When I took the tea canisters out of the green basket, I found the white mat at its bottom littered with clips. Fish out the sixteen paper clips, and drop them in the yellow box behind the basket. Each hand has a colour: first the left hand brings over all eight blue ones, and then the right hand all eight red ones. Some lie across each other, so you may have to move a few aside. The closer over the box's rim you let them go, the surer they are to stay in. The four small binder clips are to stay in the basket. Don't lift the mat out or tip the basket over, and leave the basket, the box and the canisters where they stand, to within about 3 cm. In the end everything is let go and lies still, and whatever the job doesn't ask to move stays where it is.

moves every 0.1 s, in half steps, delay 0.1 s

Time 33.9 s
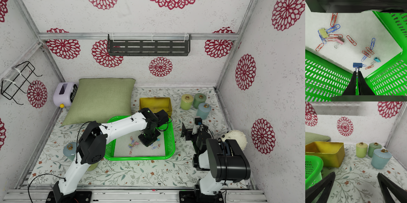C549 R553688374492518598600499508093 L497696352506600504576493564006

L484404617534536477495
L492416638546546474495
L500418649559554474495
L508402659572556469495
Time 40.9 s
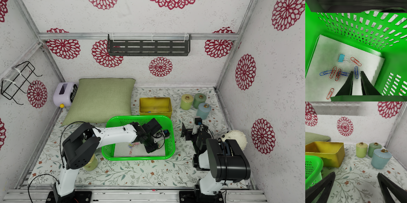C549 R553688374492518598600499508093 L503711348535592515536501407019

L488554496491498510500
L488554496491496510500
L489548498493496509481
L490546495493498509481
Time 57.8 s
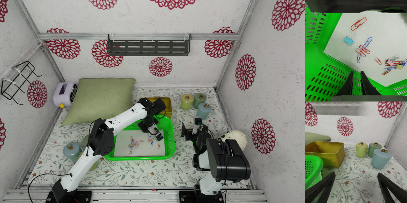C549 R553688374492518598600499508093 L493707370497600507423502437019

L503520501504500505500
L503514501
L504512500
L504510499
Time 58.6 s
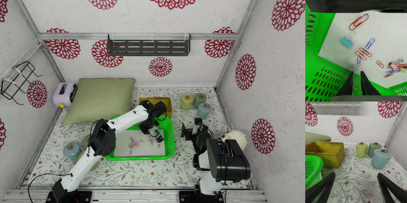C549 R553688374492518598600499508093 L493709370496599509423503437019

L499508498
L498506501
hold
hold
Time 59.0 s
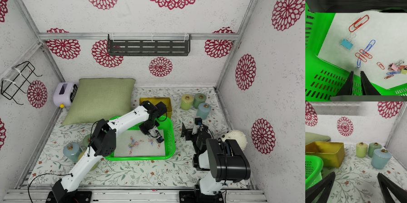C549 R553688374492518598600499508093 L493710370495600509422502437019

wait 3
L497510499497502503500
L494522496496504506500
L493530494494504507500
L492532495494502507500
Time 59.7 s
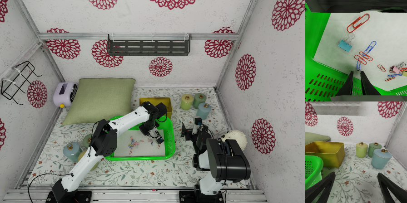C549 R553688374492518598600499508093 L493713369493600507422499437019

L492528495494502507500
L491538493493502509500
L491538493493502509500
L491538493493502509500
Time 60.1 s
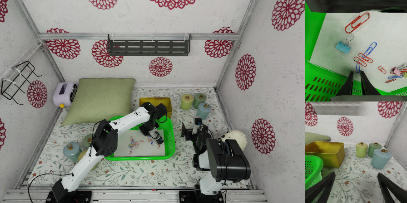C549 R553688374492518598600499508093 L493713369493600507423499437019

L491540493492502507481
L488542492492502507481
L484542487491502510493
L484542487491502510494
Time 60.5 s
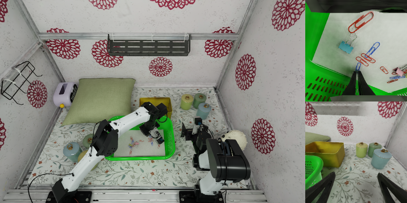C549 R553688374492518598600499508093 L494713370494600508422500437007

L484542487491502510494
L482542487491502510494
L484542487491502510494
L484542487491502510494
L484542487491502510494
L484542487491502510494
L490514491496502506494
L495486493500502500494
L494460496503502497494
L494434496506502493494
L496386500514502486494
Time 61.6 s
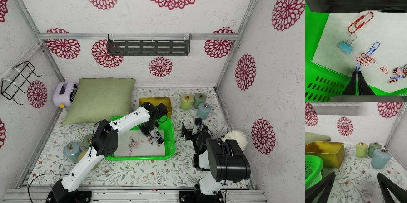C549 R553688374492518598600499508093 L493713370494600508422500437007

L500336504522502479494
L504306522529484464494
L506298534534464453494
L504340552529438446494
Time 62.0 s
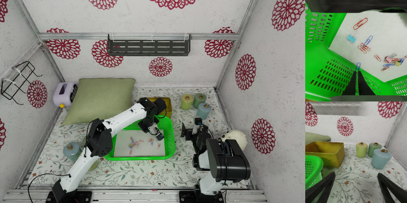C549 R553688374492518598600499508093 L494694371504598518426515434007

L502386568521418441494
L501420577512408436494
L506428579510404430494
L510416579509404422494
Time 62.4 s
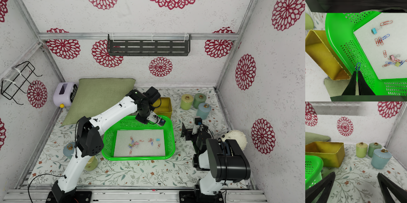C549 R553688374492518598600499508093 L492687380514595528463531412007

L516394582513404416494
L520396589510402413494
L522408592508402412494
L520432593501404410494
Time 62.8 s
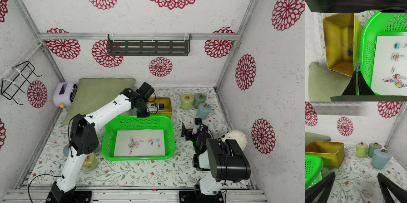C549 R553688374492518598600499508093 L492682392526588540519536409006

L515450592495406412494
L515468591493412417494
L517484590491418424494
L518506570490438440494
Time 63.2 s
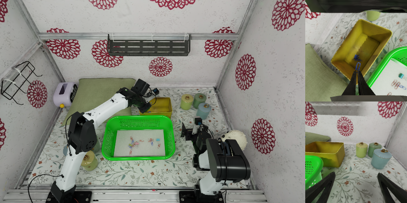C549 R553688374492518598600499508093 L491681403534580550567517428006

L515522552490456455494
L513504536497474469514
L512480526504486477508
L510468522508492482506
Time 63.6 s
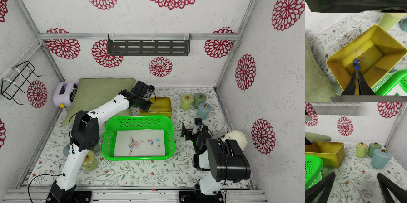C549 R553688374492518598600499508093 L492688407535579550581502441016

L508468521510496486500
L507470519508498488500
L506468517509498490500
L504472516508498493500
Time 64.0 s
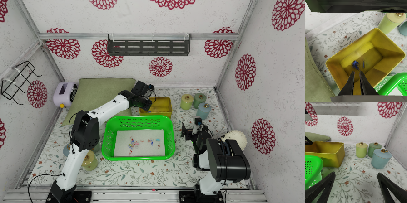C549 R553688374492518598600499508093 L493687408536578552582500442015

L502474512507500495500
L503478507505500496500
L501480504
L503482503
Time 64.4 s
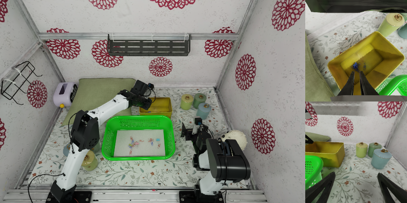C549 R553688374492518598600499508093 L493686409537576553582500443015

L503482501
L503484501
L502488499
L499492498
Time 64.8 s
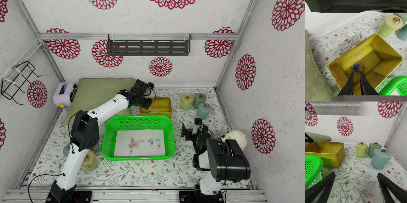C549 R553688374492518598600499508093 L493685410538575554582500443015

L499494498
L499494498
L499494498
L499494498
L499494498
L499494498
L499494498
L499494498
L499496498
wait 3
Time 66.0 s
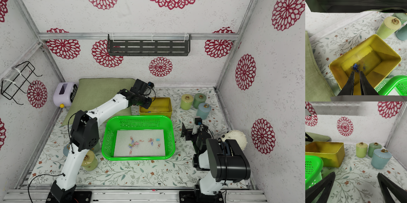C549 R553688374492518598600499508093 L493684410538575554582500443015

L499504498
L499504498
L499504498
L499504498
L499504498
L496492489496496500500
L492480479490492497500
L479462444472474489500
L470444413457458482500
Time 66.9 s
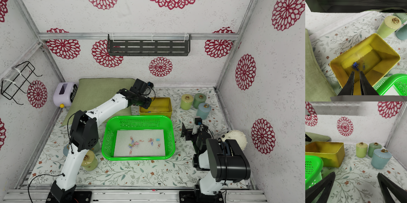C549 R553688374492518598600499508093 L492683407537577552584496446015

L462454388443440479500
L459478372433428480500
L463532367428420484500
L462584365422414491500
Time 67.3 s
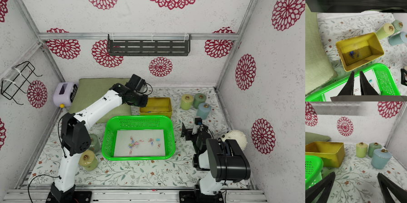C549 R553688374492518598600499508093 L486671392533584543594475476015

L455618363422408497500
L452622366426404502500
L447606368434400506500
L445586371443396508500
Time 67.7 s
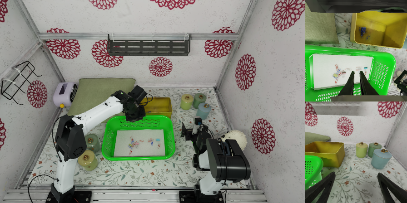C549 R553688374492518598600499508093 L480688372518596521593476527015

L442582372454402513500
L437586372459408517500
L450590399471434515500
L468586433483456511500
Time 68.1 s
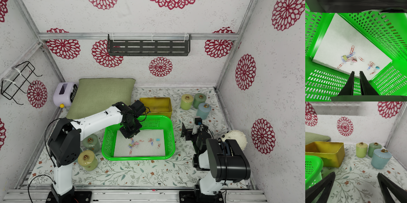C549 R553688374492518598600499508093 L471699352506600506574491567015

L488566468491474505500
L497548486497484503500
L500530494497492503500
L496526489496496506500
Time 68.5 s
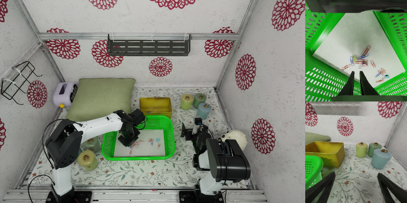C549 R553688374492518598600499508093 L471704350506600506567491574015

L491526486495498508500
L487526483493498509500
L487526483493498509500
L487526481493500509500
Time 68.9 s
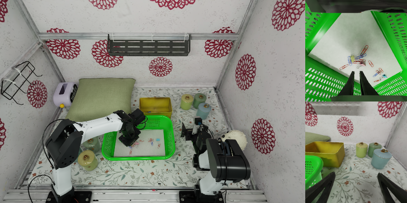C549 R553688374492518598600499508093 L471705350507600507566490575015

L486524484493500509500
L489520487495500508500
L491516493496500506500
L492514495496500506500
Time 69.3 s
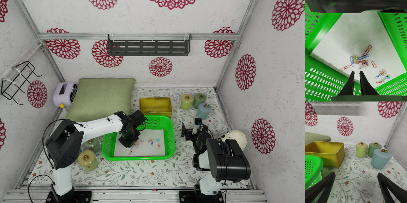C549 R553688374492518598600499508093 L471706349506600505566492575015

L492512495496500506500
L493508498
L496502500
hold
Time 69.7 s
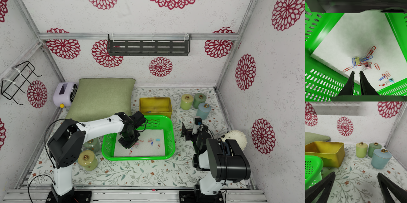C549 R553688374492518598600499508093 L470708348504600503566495575015

hold
L499498503
L501498504
L501498504
L501498504
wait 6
L506498498502496499500
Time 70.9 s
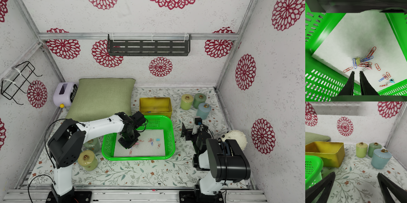C549 R553688374492518598600499508093 L470708348503600503566496575015

L511498494500492500500
L509500495500492500500
L509500495
L502510493498496501500
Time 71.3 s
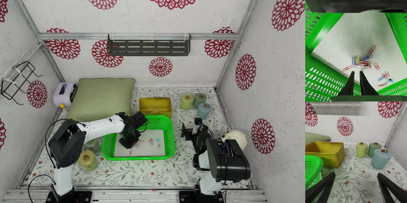C549 R553688374492518598600499508093 L471707348503600504564495576015

L498520494495498504500
L495530491494498507500
L495536491492498507500
L494536489492498507500
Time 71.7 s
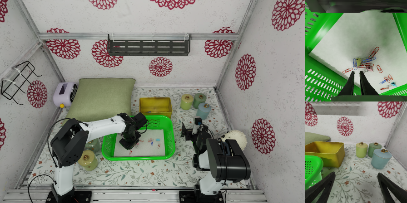C549 R553688374492518598600499508093 L470711347500600501564499577015

L494534489492500507500
L495530491494500507500
L492532490492500507500
L492534490494500507500
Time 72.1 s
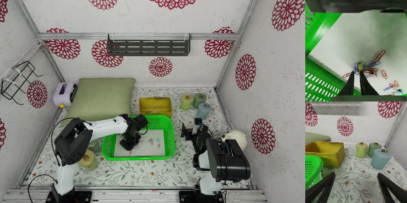C549 R553688374492518598600499508093 L470713347498600499564502577015

L492534490494500507500
L492536490494500507485
L491536488494500507485
L488538485492500507495
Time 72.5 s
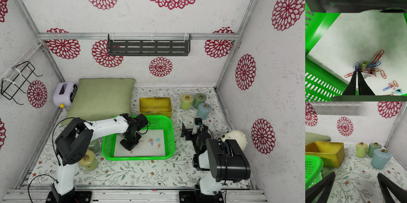C549 R553688374492518598600499508093 L470713347498600499564502577006

L488536485492500507495
L488536485492500507495
L488536485492500507495
L488536485494500507495
L488536485494500507495
L488536485494500507495
L488536485494500507495
L495512491498500501495
L500488496504500494495
L500480496504500494495
L500472496504500494495
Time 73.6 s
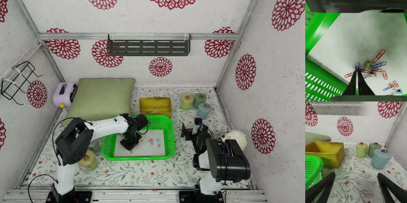C549 R553688374492518598600499508093 L470713347498600499564502577006

L501444497
L504414499
L509378507
L511356513504500494495
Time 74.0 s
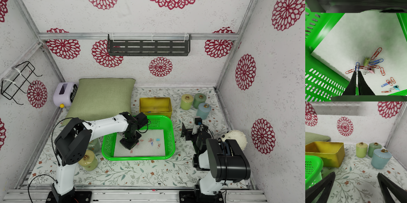C549 R553688374492518598600499508093 L471706348499600500564501577006

L500378504
L488408492
L478450481493500505495
L480470482495500504495
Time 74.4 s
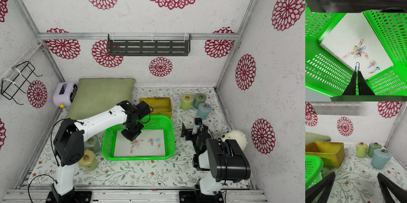C549 R553688374492518598600499508093 L474692351501600501564498577006

L484480487
L491482493
L493482494
L494482496
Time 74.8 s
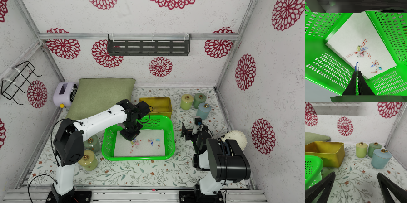C549 R553688374492518598600499508093 L473691349499600500564501577006

L495482498
L497484499
L497490499
hold
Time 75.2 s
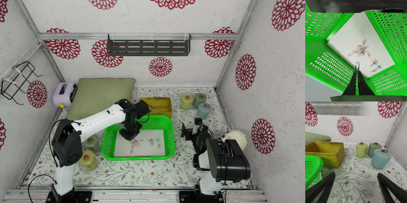C549 R553688374492518598600499508093 L473689349500600501564499577006

hold
L497504499
L499504498
L499504498
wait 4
L507498512503504497495
L513496523504506494495
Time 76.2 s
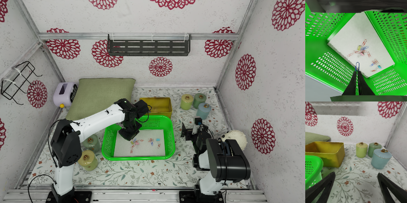C549 R553688374492518598600499508093 L472689349500600501564500577006

L531486559514516486495
L550476593524524478495
L565468629537536473495
L571472649543542473495
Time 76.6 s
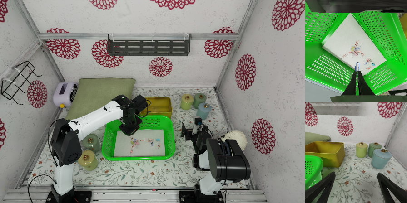C549 R553688374492518598600499508093 L476683359509599510570486570006

L568470658549548477495
L564464666554550480495
L568474671562550483495
L572490676567550486495
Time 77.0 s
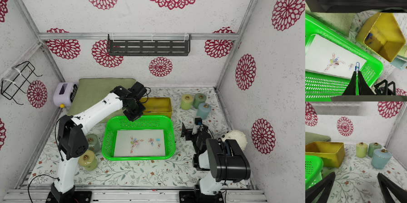C549 R553688374492518598600499508093 L482677382523593530580464549006

L571520661565544491495
L572538652561540492495
L560534621551530494495
L550526593542522493495
